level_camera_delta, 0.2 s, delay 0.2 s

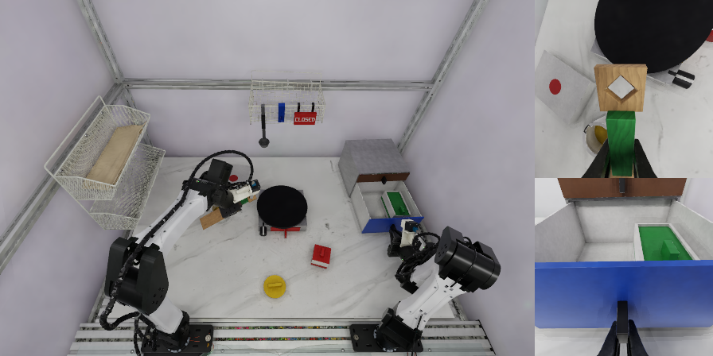R 475 844 460, -6 30 95, 100 0 6, 8. L -96 727 501, 29 86 41, 40 28 -87, 17. Camera 890, 1 76 65, 100 -1 0

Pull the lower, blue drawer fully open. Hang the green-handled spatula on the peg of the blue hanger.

R500500499500500500493 L545430543529467471483
